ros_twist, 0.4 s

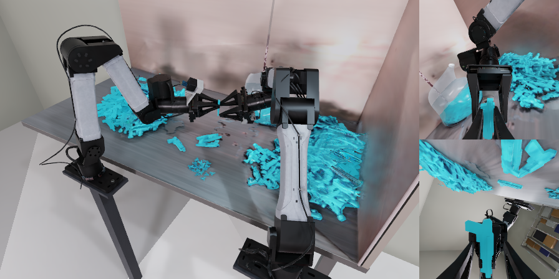R 360 36 148, -37 87 -31, -77 -48 -42, 44. L 340 51 173, 53 -85 0, -78 -48 -39, 15. Camera -314 -297 602, 68 39 -62, 50 -87 0

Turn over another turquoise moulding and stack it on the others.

right_twist: {linear: {x: 0.000, y: 0.001, z: 0.002}, angular: {x: 0.00, y: -0.01, z: 0.00}}
right_gripper: {position: 0.043}
left_twist: {linear: {x: 0.000, y: 0.000, z: 0.000}, angular: {x: 0.00, y: 0.00, z: 0.00}}
left_gripper: {position: 0.009}
